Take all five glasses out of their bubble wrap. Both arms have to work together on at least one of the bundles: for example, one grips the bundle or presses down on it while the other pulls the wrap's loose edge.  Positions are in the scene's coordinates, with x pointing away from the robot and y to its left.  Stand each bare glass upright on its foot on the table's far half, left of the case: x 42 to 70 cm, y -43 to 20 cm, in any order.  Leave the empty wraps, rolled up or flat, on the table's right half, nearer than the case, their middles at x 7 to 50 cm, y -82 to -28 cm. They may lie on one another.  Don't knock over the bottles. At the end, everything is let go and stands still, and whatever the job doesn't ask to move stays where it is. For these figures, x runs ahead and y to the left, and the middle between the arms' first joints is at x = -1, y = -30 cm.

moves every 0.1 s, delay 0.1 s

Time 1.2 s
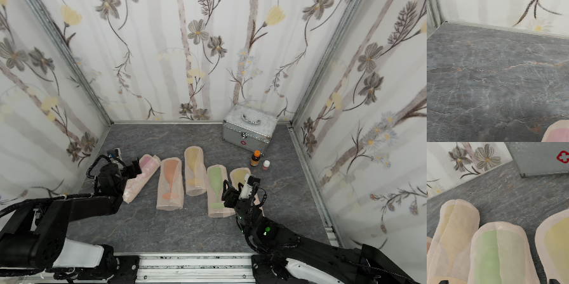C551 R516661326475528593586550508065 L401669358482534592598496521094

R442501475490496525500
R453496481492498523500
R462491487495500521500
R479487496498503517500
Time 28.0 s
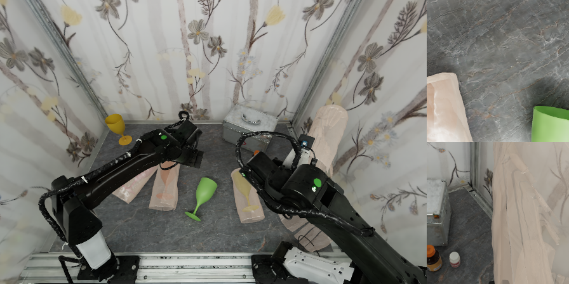C551 R563607316557536574581487443004 L476650347510591540596502472093

R521557486493511494497 L537555456461506507500
R509569488495510498497 L525550462466505507500
R506574486497511501497 L518542467471504506500
R504570488500512506497 L506526475480501505500
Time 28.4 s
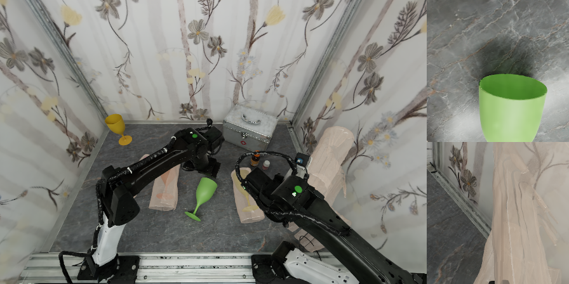C551 R570625312569536563572473437004 L491664339509599510594495465093

R503568489502514509497 L499514481487500504500
R502560494505516515497 L495509487491499504500
R500555497507518519497 L495508490494499504500
R499550500509520522497 L496507492495499504500
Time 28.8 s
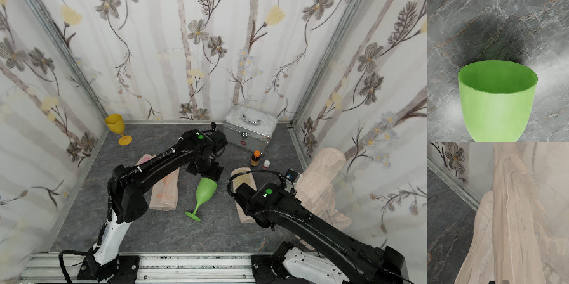C551 R570644310574539555565476428004 L493667336509600500593492465093

R498550502509521523497 L496507493495499504500
R497551502509521523497 L496507494496499504500
R497551502509520524497 L497507495497500503500
R497545500508518521497 L498506497498500503500
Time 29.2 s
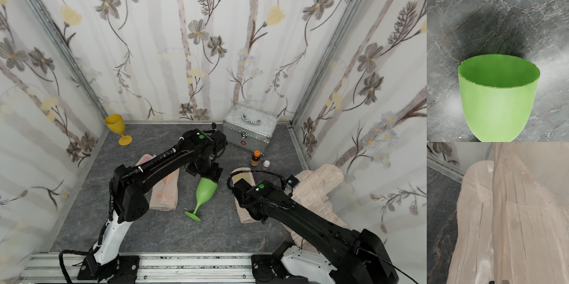C551 R569657313576548544553494415004 L492668334507600498593493465093

R497539499507515519497 L499504499
R497529496503510514497 L499502500
R500521493500506510497 L500500501
R501513492498504506497 L500498501
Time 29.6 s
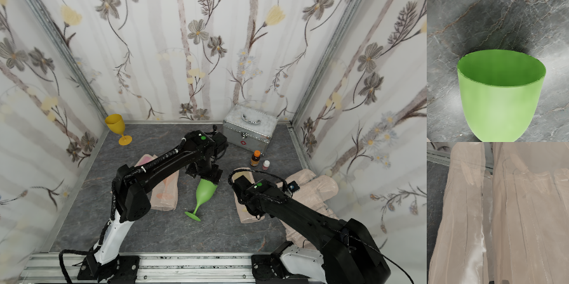C551 R568666315573555540541510410004 L491669333504600496594495465093

R503511491497503503497 L501498501
R502509490496502502533 L501498501
R501509489496502502533 L501498501
R501507490496501501522
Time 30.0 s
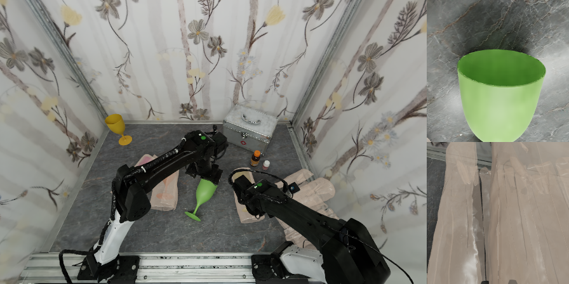C551 R568667315572557539539513409024 L491669334504600496594494465093

R502506491496501500500
R503505491495501500500
R503505491495500499500
R503505491495500499500
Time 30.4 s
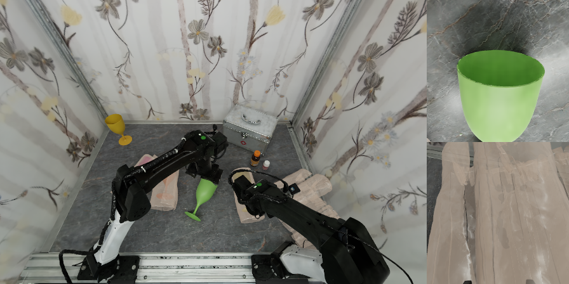C551 R567667314572558538538513408035 L492669334505600496594494465093

R503504492496500499500
R502503495497500500500
R501501497
hold
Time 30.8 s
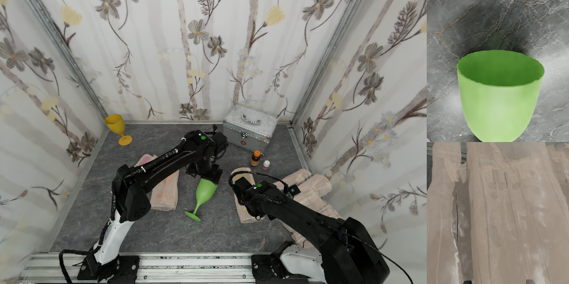C551 R568669312572559536538510408035 L492669334505600496594494465093

hold
hold
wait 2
R492494498499497501500 L500507499497502502500
R484489495497494501500 L500515497495504505500
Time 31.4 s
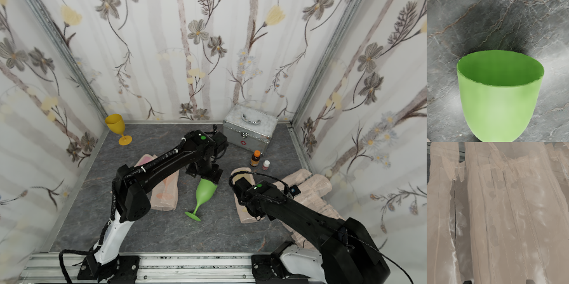C551 R568669312572559536538509408035 L492669334505600496594494465093

R473481491494490502500 L499530495492506509500
R466474490494488503500 L495544491490507512500
R465473492496483503500 L493552489492506510500
R467474493498480501500 L492552489494504506500
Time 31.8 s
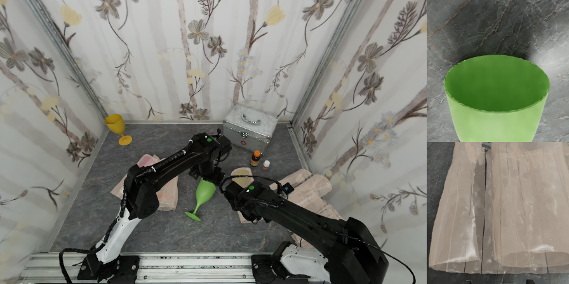C551 R559664310565562543551505414035 L493677333498599490593498462093

R470476497501476500500 L494543492498503503500
R468475502503472500500 L499533499
R467475505505469499500 L504517503503502497500
R465474507507467499500 L504507504503502497500
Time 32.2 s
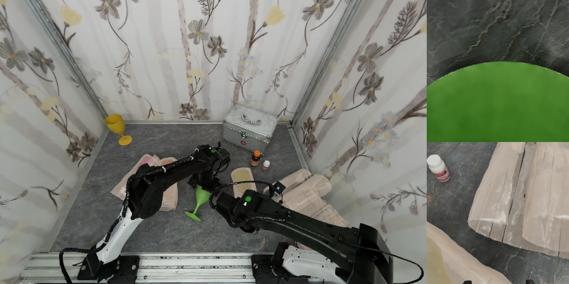C551 R548658308550564558572506431035 L490691329492598484592502461093

R463483495508467498529 L503500504502502497500
R463494482508468497529
R469517473507469495515 L498499500
R479535472506472495500 L498499500
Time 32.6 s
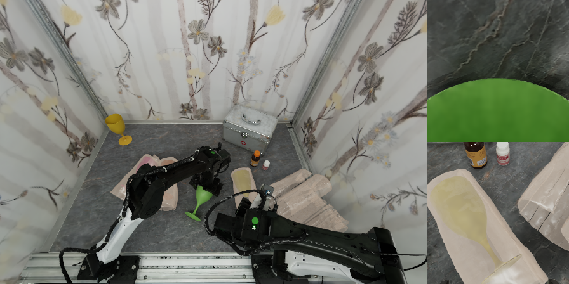C551 R536655303524561575593507464063 L491693330494599486592500460093

R487548479506476497500 L497498499
R485553486506476502500 L499496500
R484544492505481505500 L500495500501500500471
R480532495505484507500 L500494500501500500471
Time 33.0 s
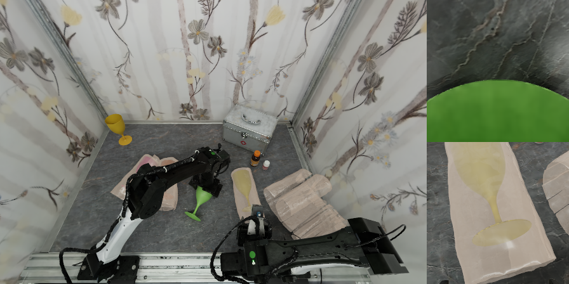C551 R536673295508558581600496493064 L490693330493599486591500459087

R479513498504491508500 L500494501501500500484
R482503500504495507500 L499494501501499500487
R486497502504498505500 L500483501503499499487
R490496502504498504500 L500471501506498498487
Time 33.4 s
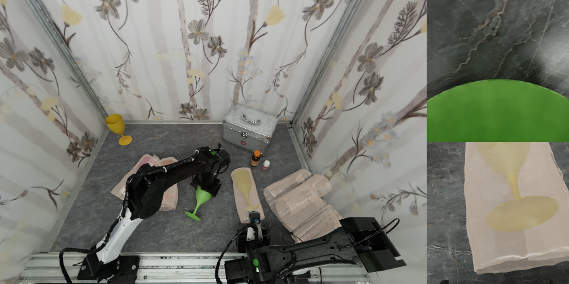C551 R533679293498558582600500503064 L491693330494599486591500459077

R492496502503498503500 L499448502512497496490
R494496502503499502500 L497431502517496495490
R495497502503499502500 L490424508520494495490
R497498502 L483425515521493496490
